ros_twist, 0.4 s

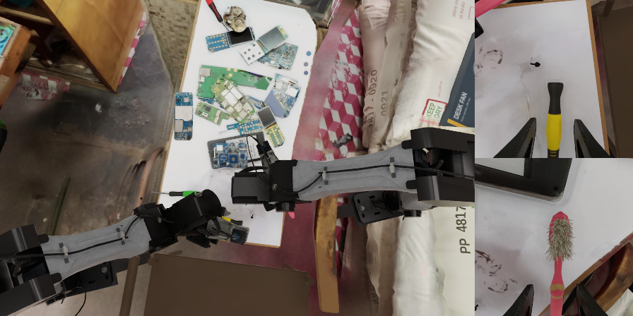R 89 -133 25, 11 -14 -98, 16 -97 15, 44. L 47 20 7, -8 -55 -83, -87 45 -21, 40. Camera 10 2 829, 22 -6 -97, -23 -97 1

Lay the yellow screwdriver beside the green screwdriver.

right_twist: {linear: {x: 0.003, y: -0.002, z: -0.003}, angular: {x: 0.00, y: 0.02, z: -0.02}}
right_gripper: {position: 0.000}
left_twist: {linear: {x: -0.001, y: 0.000, z: 0.000}, angular: {x: -0.01, y: 0.01, z: 0.00}}
left_gripper: {position: 0.000}
